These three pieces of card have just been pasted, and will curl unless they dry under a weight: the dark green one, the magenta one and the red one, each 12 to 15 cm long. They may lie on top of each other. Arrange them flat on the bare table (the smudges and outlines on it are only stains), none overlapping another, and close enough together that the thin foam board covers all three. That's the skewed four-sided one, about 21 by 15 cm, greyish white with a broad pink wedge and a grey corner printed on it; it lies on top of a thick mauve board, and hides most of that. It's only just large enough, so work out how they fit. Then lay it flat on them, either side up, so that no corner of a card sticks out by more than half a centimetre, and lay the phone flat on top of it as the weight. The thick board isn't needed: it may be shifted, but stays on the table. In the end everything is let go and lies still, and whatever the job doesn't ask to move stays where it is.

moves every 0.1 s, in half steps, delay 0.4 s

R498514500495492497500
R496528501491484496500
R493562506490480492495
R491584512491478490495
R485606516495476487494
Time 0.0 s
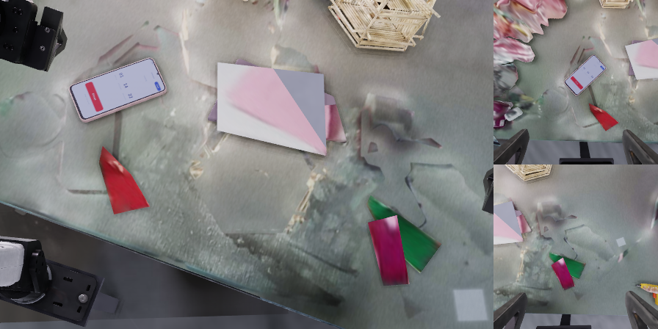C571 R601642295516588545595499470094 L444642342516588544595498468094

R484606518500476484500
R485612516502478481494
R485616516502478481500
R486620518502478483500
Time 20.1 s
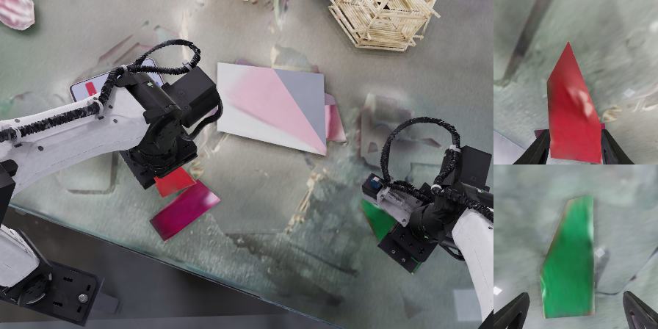C571 R590714294503600508563492577090 L486708317503600502580497560051

R498526492488500503500 L530566507495482503490
R496526493488500503500 L518564508498494500490
R499522494490500502500 L510544506498500500490
R499518496492500502500 L502534501
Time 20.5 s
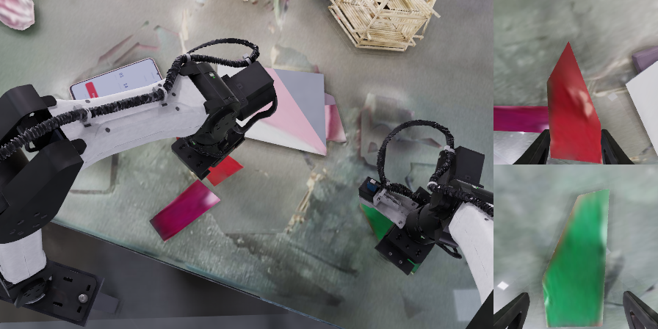C571 R589717293501600503563497577090 L503708321504600503569495572051

R499518496492500502493 L497532497
R499518496492500502493 L497532497
R499518496492500502486 L495532497
R500518498494500501486 L495532495495500505490
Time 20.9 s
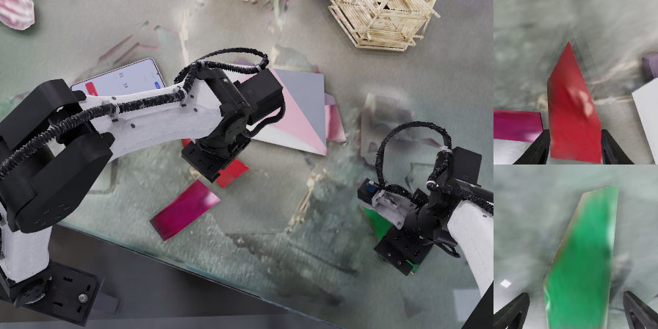C571 R589719292500600501563499577090 L505713322503600502565496575051

R500516498494500501486 L495532495495500505490
R499516494494500501486 L495532495495500505490
R498516492494500501486 L495528497
R496512491494500501486 L497518497
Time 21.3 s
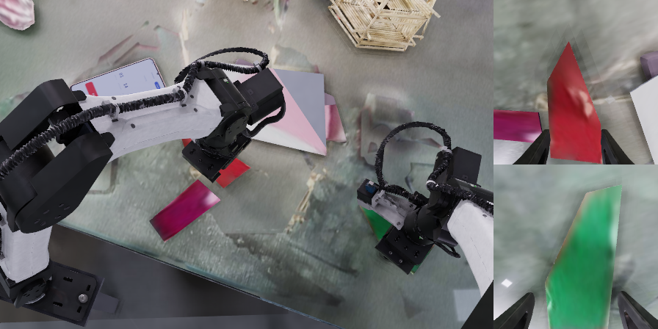C571 R589719292500600500563500577074 L506713322503600503565496575051

R495498489492500502486 L497510497
R494484483492500502493 L498506499
R488462484492502502493 L498504499
R482442486492504502493
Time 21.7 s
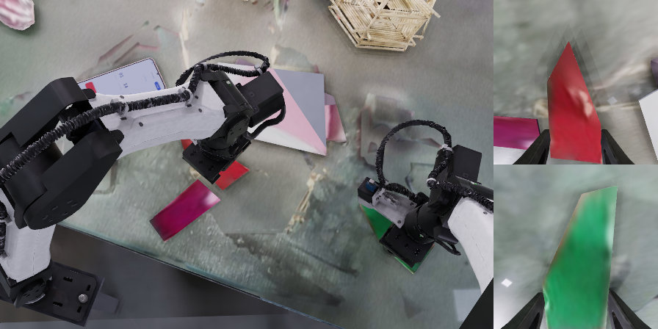C571 R589719292500600500563500577060 L505716322501600501566498576051

R476432493496504501490
R473430506503504497490
R476442510507500496490
R485456508508498498490
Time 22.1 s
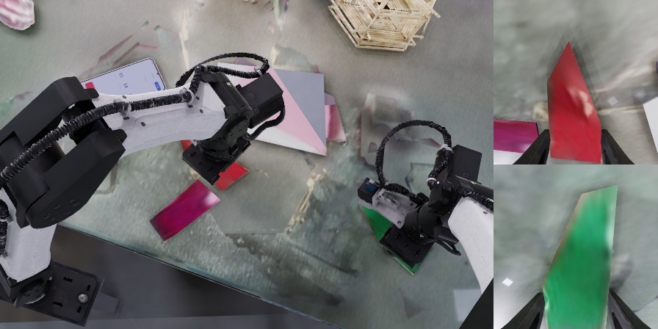C571 R589718292500600498564502577060 L505717322501600501566498576051

R493464504
R495466503
R495466503
R495466503
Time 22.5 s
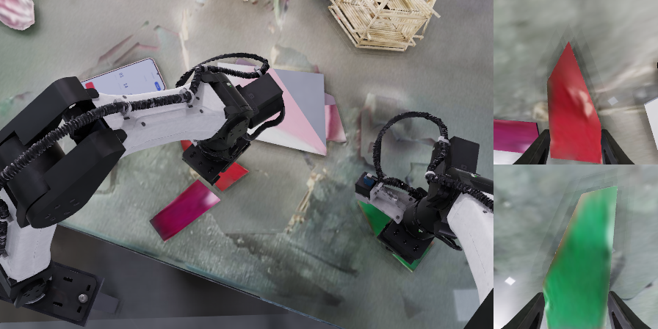C571 R586713293500600499564501577060 L505717322501600501566499576051

R495466503
R495470503
R494482499
R495494497
R497502497
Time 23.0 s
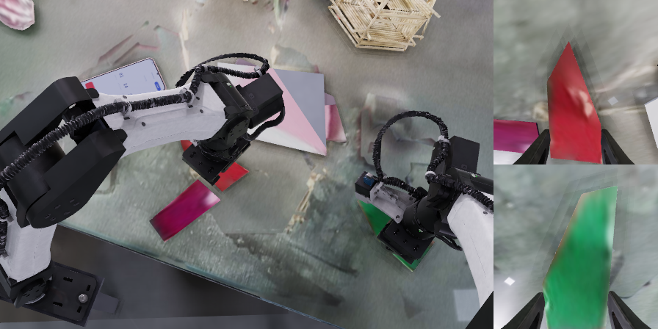C571 R586712293500600499564500577060 L505717322501600501566499576051

hold
hold
hold
L500500498500500500516
